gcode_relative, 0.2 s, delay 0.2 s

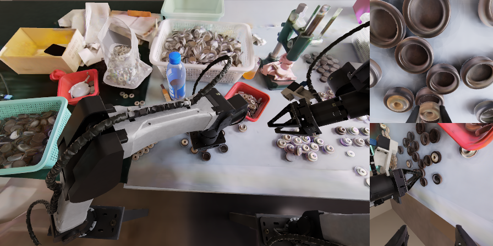R 264 -242 151, -1 71 -71, 0 -71 -71, 52. L 244 -49 28, 0 0 -100, 26 -97 -1, 21. Camera 55 2 550, 47 4 -88, 4 -100 -2

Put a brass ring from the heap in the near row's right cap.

T1 G91 G1 X0.0 Y0.0 Z0.0 A0.0 B0.0 C0.0 S51.5
T2 G91 G1 X0.3 Y-0.4 Z0.4 A0.0 B0.0 C0.0 S14.8
